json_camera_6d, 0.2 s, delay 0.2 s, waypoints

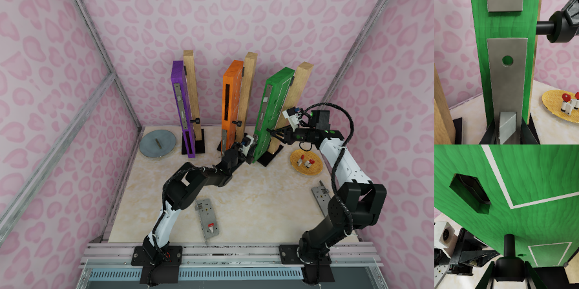R 264 -53 819, -74 -12 67, 66 -33 67, 30. L 181 0 891, 70 -59 40, 71 55 -44, 20. Camera 883, 0 -63 -78
{"right": {"position": [0.264, -0.053, 0.819], "rotation": [-0.143, -0.935, -0.325, 0.661, -0.335, 0.671], "gripper": 0.030}, "left": {"position": [0.181, 0.000, 0.891], "rotation": [-0.040, -0.593, -0.804, 0.709, 0.550, -0.441], "gripper": 0.020}}

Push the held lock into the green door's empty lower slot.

{"right": {"position": [0.261, -0.052, 0.821], "rotation": [-0.146, -0.933, -0.329, 0.654, -0.340, 0.676], "gripper": 0.000}, "left": {"position": [0.185, 0.004, 0.890], "rotation": [-0.053, -0.586, -0.809, 0.695, 0.560, -0.451], "gripper": 0.036}}
